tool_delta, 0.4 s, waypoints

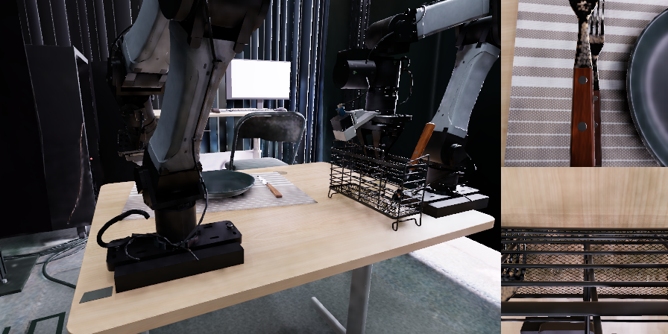R 270 123 601, 1 100 0, -39 0 92, 24. L -224 152 634, -9 80 60, 96 -8 25, 14. Camera 249, 0 24 97, 100 0 0

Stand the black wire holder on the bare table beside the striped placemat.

R494510446498518497518 L507598430484460467486
